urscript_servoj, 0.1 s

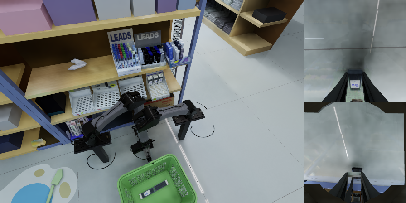R joints 98 165 72 -3 18 -81, 4 -6 38, 31 -5 -95, 1 100 -5, 31. L joints -69 168 77 0 5 -71, 109 1 15, -8 -1 -100, 2 -100 0, 32. Camera -455 80 1191, 59 -18 -79, -29 -96 0
servoj([1.7163, 2.8724, 1.2626, -0.0450, 0.3128, -1.4181]) # right
rq_move(168) # right
servoj([-1.2031, 2.9325, 1.3486, 0.0010, 0.0837, -1.2305]) # left
rq_move(167) # left

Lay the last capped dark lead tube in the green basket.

servoj([1.7139, 2.9154, 1.2829, 0.0184, 0.2925, -1.4525]) # right
rq_move(255) # right
servoj([-1.2008, 2.9554, 1.3471, -0.0005, 0.0772, -1.2284]) # left
rq_move(255) # left
